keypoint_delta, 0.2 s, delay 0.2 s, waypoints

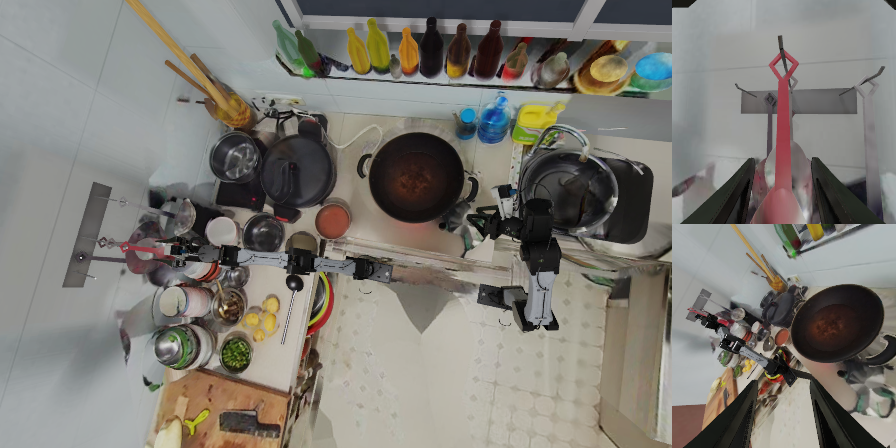R 125 1161 214, -81 40 44, 58 66 47, 55. L -909 1097 127, -88 -48 7, 8 -1 100, 59. Camera 1622, -25 95 17, 97 25 0

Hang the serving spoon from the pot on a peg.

R500501500497496497502502502 L549510496501501506500501497
